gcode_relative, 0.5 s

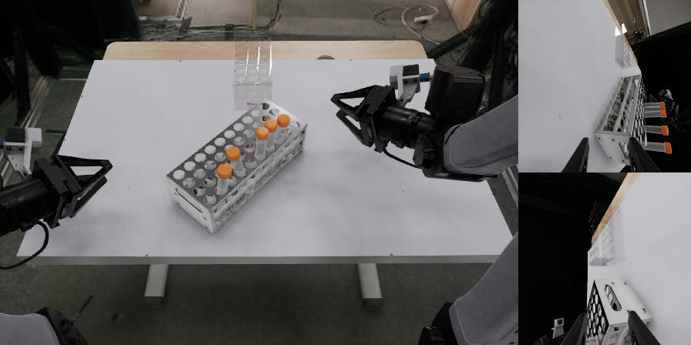R 413 -148 100, 66 70 -28, 0 -37 -93, 39. L 281 245 88, 69 -61 -38, 4 -50 87, 38. Camera -61 3 570, 58 -1 -82, -1 -100 0

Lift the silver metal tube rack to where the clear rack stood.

T1 G91 G1 X24.5 Y25.9 Z-5.0 A-0.5 B-0.2 C19.2 S35.1
T2 G91 G1 X-18.3 Y-16.6 Z-4.1 A3.6 B-1.1 C19.3 S35.9
